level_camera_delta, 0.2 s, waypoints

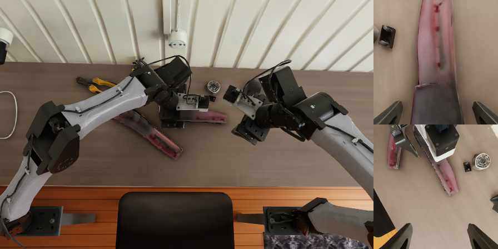R 191 712 242, -38 91 20, 48 1 88, 71. L 34 835 305, 42 91 -4, -7 -1 -100, 90. Camera 865, 6 95 31, 100 -6 0

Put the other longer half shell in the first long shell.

R500500500500500500501 L503495501500500498502
